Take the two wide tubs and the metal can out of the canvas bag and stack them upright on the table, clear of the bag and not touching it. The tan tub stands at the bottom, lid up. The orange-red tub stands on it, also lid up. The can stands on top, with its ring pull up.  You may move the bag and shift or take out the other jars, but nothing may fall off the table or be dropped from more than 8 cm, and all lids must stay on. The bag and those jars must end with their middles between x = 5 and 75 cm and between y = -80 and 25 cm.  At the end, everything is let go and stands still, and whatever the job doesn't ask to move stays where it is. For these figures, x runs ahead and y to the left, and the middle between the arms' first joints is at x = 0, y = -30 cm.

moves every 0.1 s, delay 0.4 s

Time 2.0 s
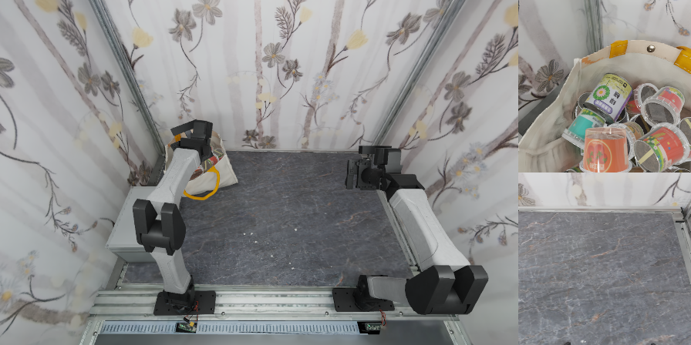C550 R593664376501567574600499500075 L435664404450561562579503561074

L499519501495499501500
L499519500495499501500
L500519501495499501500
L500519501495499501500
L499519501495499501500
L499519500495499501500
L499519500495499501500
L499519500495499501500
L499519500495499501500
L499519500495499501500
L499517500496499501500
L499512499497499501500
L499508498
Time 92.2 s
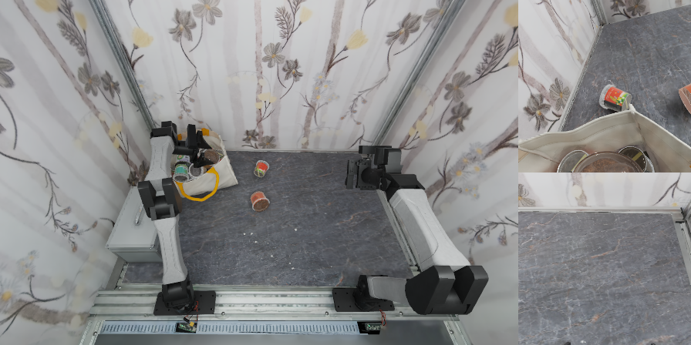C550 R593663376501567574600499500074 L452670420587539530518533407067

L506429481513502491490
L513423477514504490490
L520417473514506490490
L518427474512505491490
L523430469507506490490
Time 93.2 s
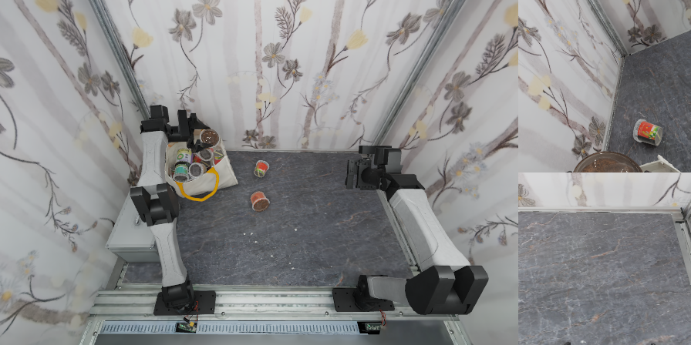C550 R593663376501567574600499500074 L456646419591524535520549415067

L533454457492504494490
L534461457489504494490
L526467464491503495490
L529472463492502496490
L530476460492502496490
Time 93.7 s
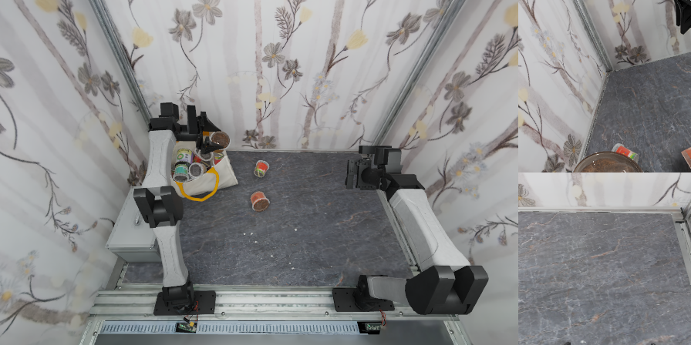C550 R593663376501567574600499500074 L468642411593523527518535408067

L524474462494502497490
L526479461496502497490
L526485462499501498490
L525488461
L527491459497501498490
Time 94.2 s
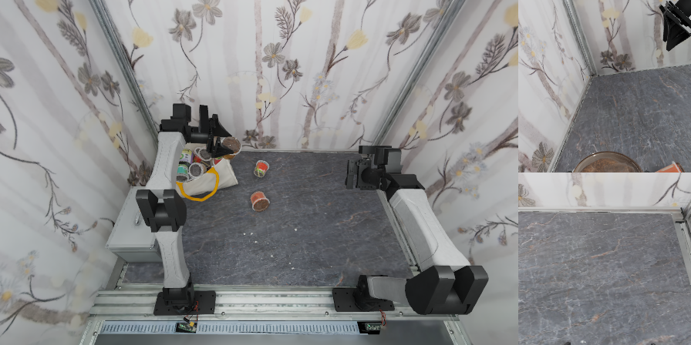C550 R593663376501567574600499500074 L480644404594526520515520403067

L527493460
L527496459498500498490
L519490465498500498490
L518490466498500497490
L520492468501500497490
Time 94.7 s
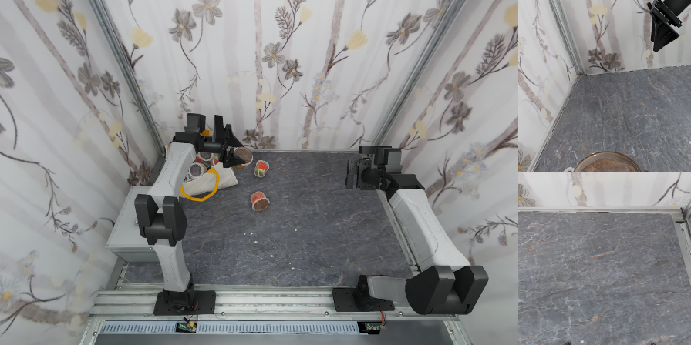C550 R593663376501567574600499500074 L490651396594528519514519403067

L525497463499501497490
L520492466498501496490
L519492468499500496490
L519493469500500495490
L525497465499501495490
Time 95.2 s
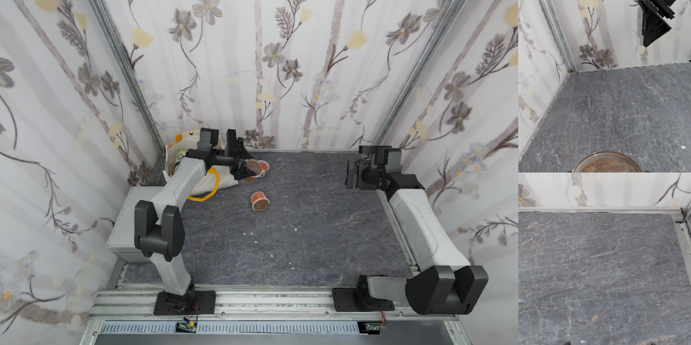C550 R593663376501567574600499500074 L501659388594529518513518402067

L518492469498501495490
L517495470497500494490
L519495472499500493490
L524499467498501493490
L517495471497501494490
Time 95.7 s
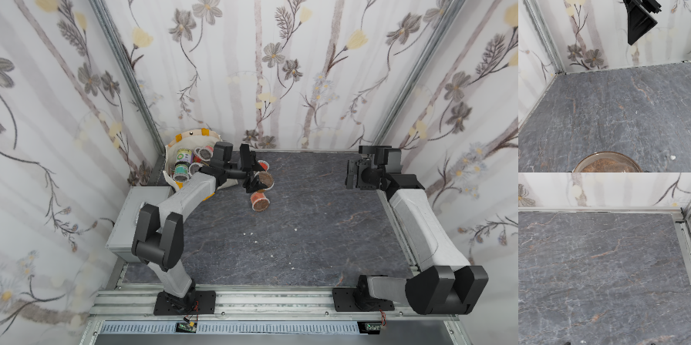C550 R593663376501567574600499500074 L511668380594529516512515402067

L517495473496501494490
L519495475498500492490
L525501471497501492490
L516502474494501495490
L516506476493501494490
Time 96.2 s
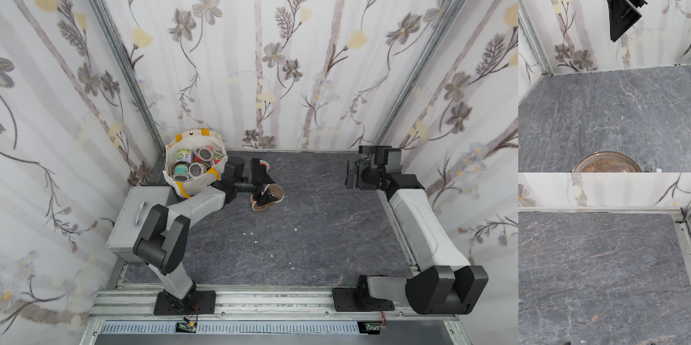C550 R593663376501567574600499500074 L520675373595525516513514402067

L520509478494501492490
L525517472492502492490
L517515474490502496490
L516514476490502495490
L519510478493501492490
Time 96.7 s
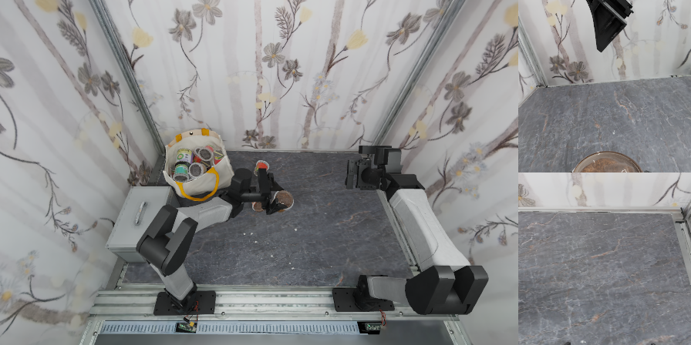C550 R593663376501567574600499500074 L530678367597515517514516402067

L524515474492502491490
L515515476491502495490
L512518480491502496490
L511515484493501494490
L512518483493502494490
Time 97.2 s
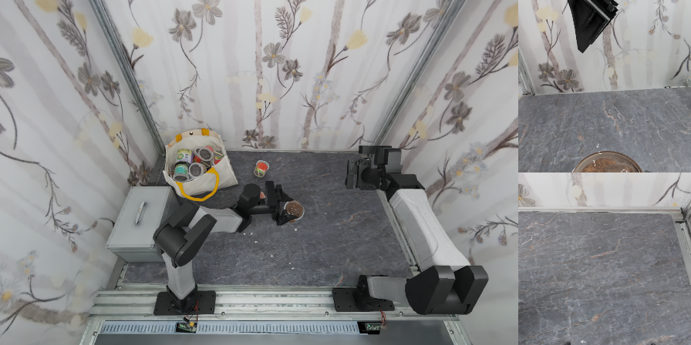C550 R593663376501567574600499500074 L540687358599507513513510401067

L507516483492503497490
L504511487494502497490
L502503490497502496490
L502504490497502497490
L501505490496503498490
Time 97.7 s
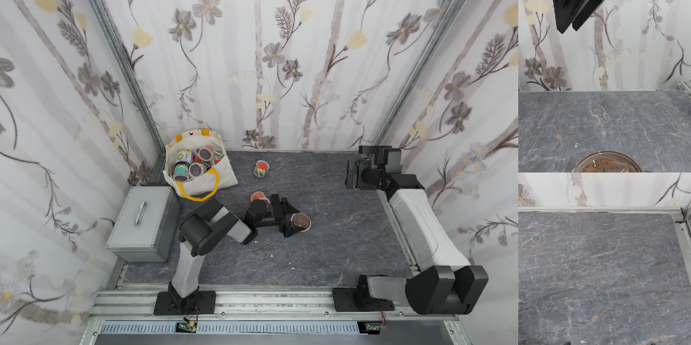C550 R593663376501567574600499500074 L546699353599505512512502401067

L501502490497503498490
L501498491498503497490
L500500491497503498490
L500503491497503499490
L499506490496503500490
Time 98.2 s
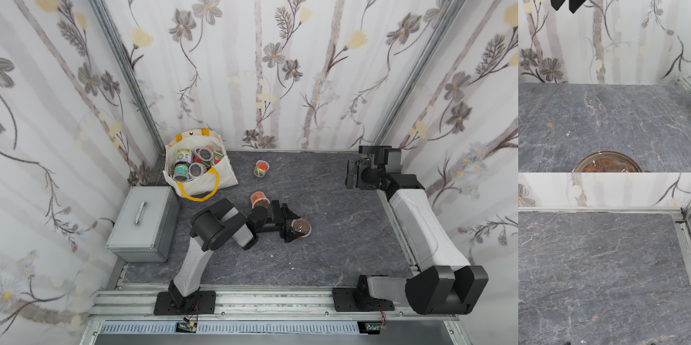C550 R593663376501567574600499500074 L547704352599502513513501401067

L499507490496503501490
L499507490496503501490
L499507489496504501490
L499507489495504502490
L499507489495504502490
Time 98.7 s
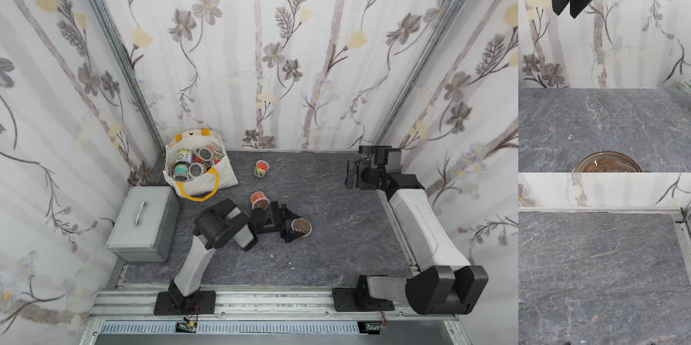C550 R593663376501567574600499500074 L547704352599499514514503401067

L499507489495504502490
L499507489495504502490
L499507489495504502490
L499507489495504502490
L499506490496504502490
L499506490496503502490
L499506491497503502490
L499506491497503502490
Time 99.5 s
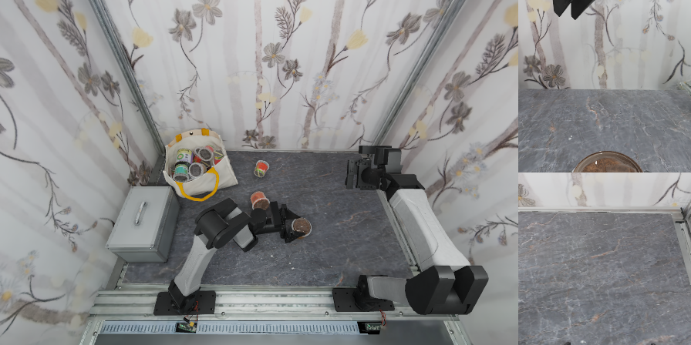C550 R593663376501567574600499500074 L547704353599498514514502401067

L499502491497503502490
L499499491497503502490
L499498491498503502514
L499498491498503502508
L499498491499503501507
L499497492499503500500
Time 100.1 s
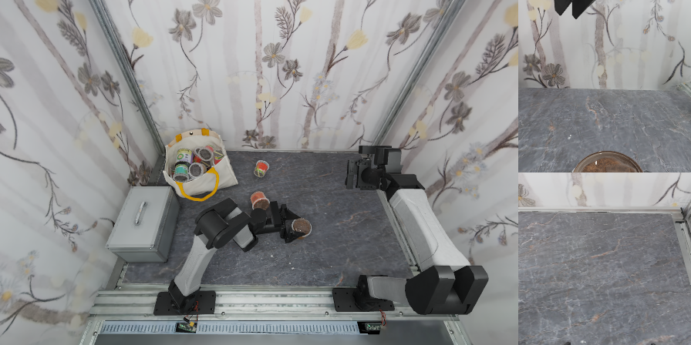C550 R593663376501567574600499500074 L547704352599498514514501401067

L499497492499503501500
L499497492499503501500
L498493492499503500500
L497488493500503500500
L495477493500504500500
L494466494500504500500
L492451498500501499500
L490438503501498497500
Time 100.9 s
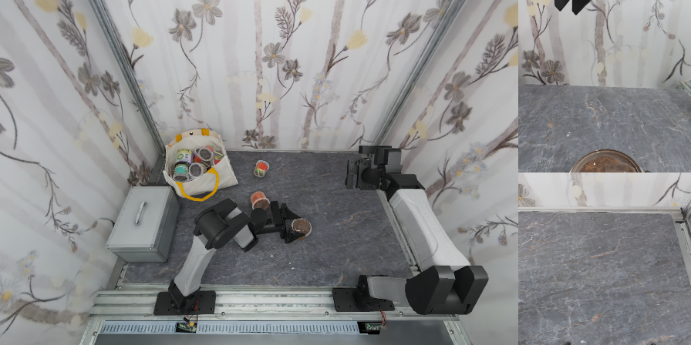C550 R593663376501567574600499500074 L547705352599500514514499401073

L492425511503493494500
L493418518504490492500
L490433522500484494500
L489444525497480496500
L488451528496477498500
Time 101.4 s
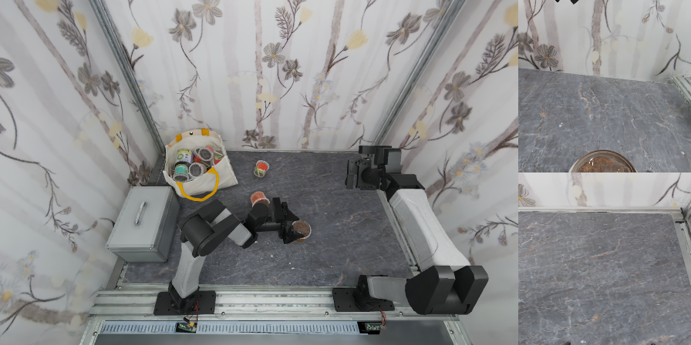C550 R593663376501567574600499500074 L545698349599510512513491401073

L488451530497476498500
L488448532498475497500
L488446532499475497500
L488447531498475497500
L488447530497476497500
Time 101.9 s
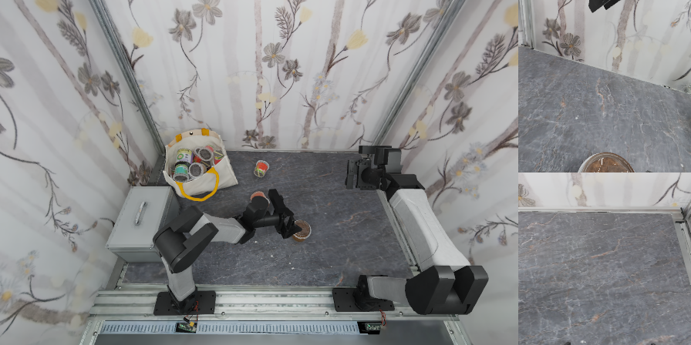C550 R593663376501567574600499500074 L538694352592525529534480408073

L488449531496476496500
L488451531496477496500
L490456531495478496500
L491461530494479497500
L491461531494478497500
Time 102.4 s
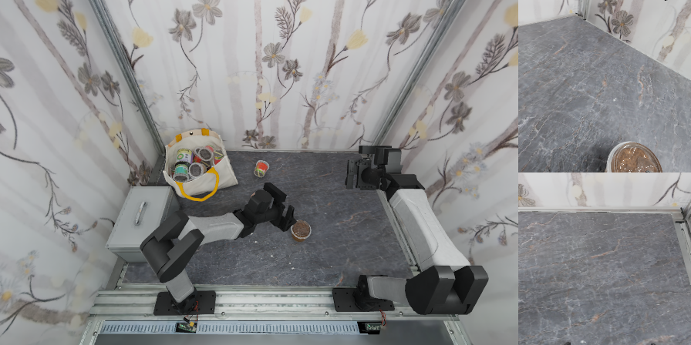C550 R593663376501567574600499500074 L531694358577544547561473426073

L489463532493477498500
L488467532493476499500
L488469532493476499500
L488469532495475499500
L488468532495475499500
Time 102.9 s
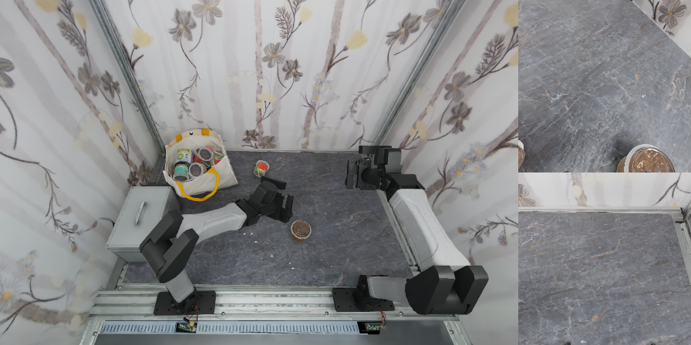C550 R593663376501567574600499500074 L526692362559561553579468448073

L488468532496475500500
L488468532497475500500
L488469531499475501500
L487470530499475502500
L487471531500474502500
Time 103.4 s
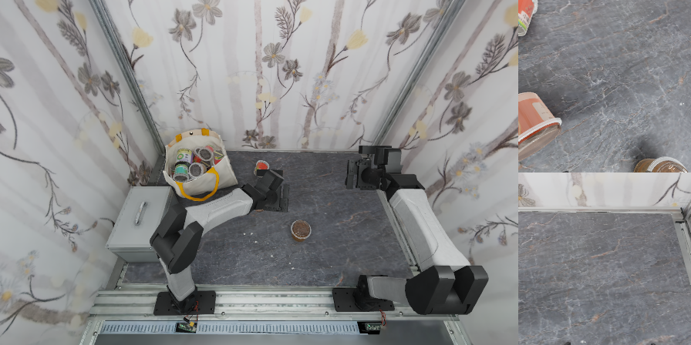C550 R593663376501567574600499500074 L520692367535578552594473478073

L486472533501474503500
L486473534503474504500
L486474535504474505500
L485480535505476505500
L486486535506478504500
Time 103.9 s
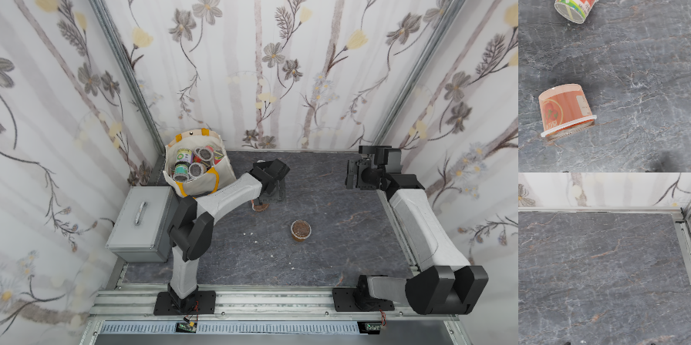C550 R593663376501567574600499500074 L514691371508588546599487508073

L489487530507484501500
L492488526508488499500
L493487522507491498500
L494487521507493498500
L494488520506494498500
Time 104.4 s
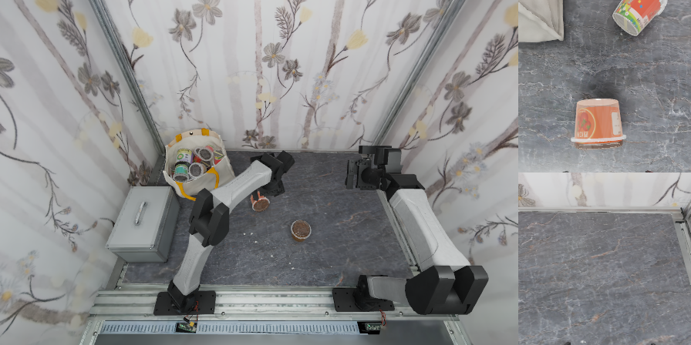C550 R593663376501567574600499500074 L509692378483590540595503532073

L495486518506495498500
L496486518506496497500
L497486518507497497500
L496487518506497497500
L497487517506497496500
